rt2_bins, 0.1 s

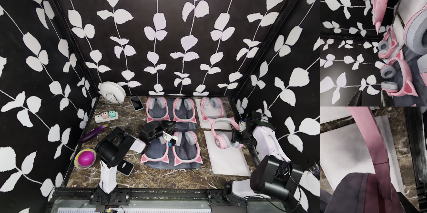R 266 -409 130, 19 -10 -98, -30 -95 4, 57. L 359 -35 160, 51 -86 -4, -8 0 -100, 30. Camera -109 58 897, 64 -1 -77, 0 -100 2

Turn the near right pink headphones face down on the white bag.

0 122 125 125 129 133 127 206 126 132 128 127 134 134 173
